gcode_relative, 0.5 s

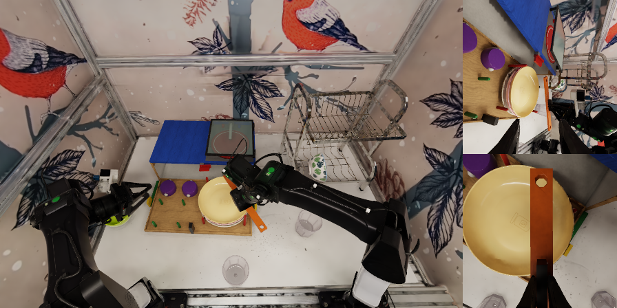R 283 24 176, 35 17 -92, 49 -87 3, 10. L 265 320 252, 64 -66 -40, 14 -41 90, 40. Camera -48 61 797, 64 0 -77, -1 -100 -1

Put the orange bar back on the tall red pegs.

T1 G91 G1 X20.7 Y37.4 Z-10.2 A1.2 B-0.7 C6.5 S0.0
T2 G91 G1 X0.0 Y0.0 Z0.0 A0.0 B0.0 C0.0 S40.2
